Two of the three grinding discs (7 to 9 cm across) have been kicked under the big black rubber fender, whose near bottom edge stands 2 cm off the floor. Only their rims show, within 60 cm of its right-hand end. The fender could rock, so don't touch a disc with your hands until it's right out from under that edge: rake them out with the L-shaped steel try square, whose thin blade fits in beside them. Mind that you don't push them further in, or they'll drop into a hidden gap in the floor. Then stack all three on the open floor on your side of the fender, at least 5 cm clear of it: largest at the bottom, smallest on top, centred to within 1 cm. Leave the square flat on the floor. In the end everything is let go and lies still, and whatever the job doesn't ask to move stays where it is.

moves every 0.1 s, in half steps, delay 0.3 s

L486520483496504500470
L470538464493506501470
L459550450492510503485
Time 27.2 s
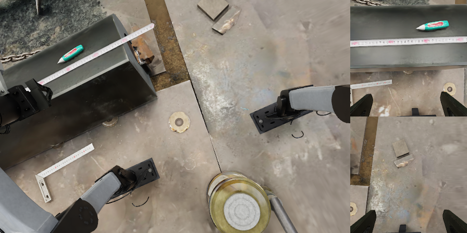C578 R550611353482589543592499539093 L392613286483589543593500537093

L476526465497514505500
L482520467500514504500
L477526463501512503500
L467540452498508499500
L480526471500510500500
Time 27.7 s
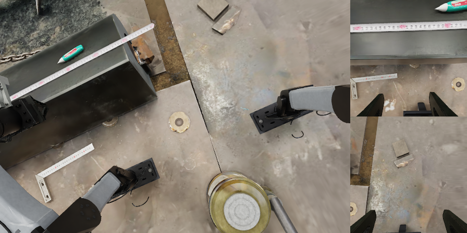C578 R550611353482589543592499539093 L385623278484592536593502536062

L479524473502510501500
L473530468502508501500
L466544454498506499500
L480528471500508500500
L478530472501508498500
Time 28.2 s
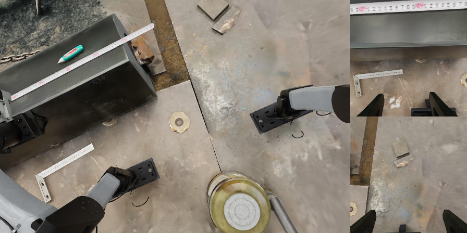C578 R550611353482589543592499539093 L379630270485594532593502537062

L470536469501508498500
L462550458497506497500
L475536473497508497500
L475536473499508497500
L468540465499506497500
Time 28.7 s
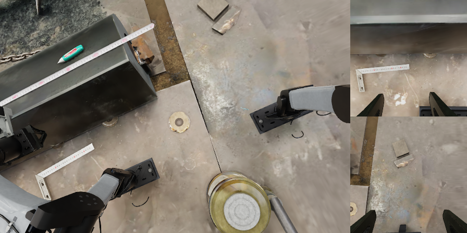C578 R550611353482589543592499539093 L372640260486595527592503539062

L462552454497502497500
L474538470498504495500
L474538470497506497500
L467540463496504498500
L459552450495502497500
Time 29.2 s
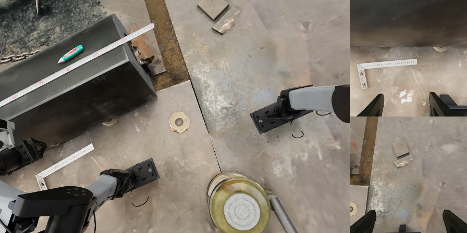C578 R550611353482589543592499539093 L365649251489597523592501540062

L475540464495504496500
L475540462495504496500
L466544458495504497500
L459556446493502497500
L474542460495502497500
